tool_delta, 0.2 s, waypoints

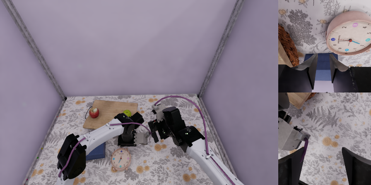R 93 661 376, -36 69 63, 87 0 50, 76. L -110 793 367, -1 100 5, -2 5 -100, 25. Camera 885, -1 71 71, 100 1 0

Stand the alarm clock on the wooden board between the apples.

R500500500500500500500 L494508503493499499499
